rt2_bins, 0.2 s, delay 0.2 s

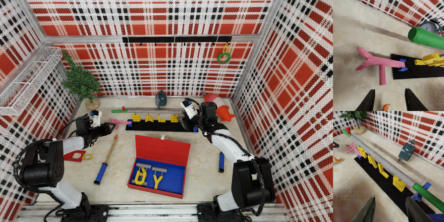R 409 -149 209, 64 61 -47, 68 -73 -1, 44. L 432 265 88, 73 -41 -54, -13 -86 49, 44. Camera -124 -61 882, 65 -1 -76, -1 -100 0

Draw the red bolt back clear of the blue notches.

0 125 114 131 126 130 100 124 127 131 124 123 135 128 124
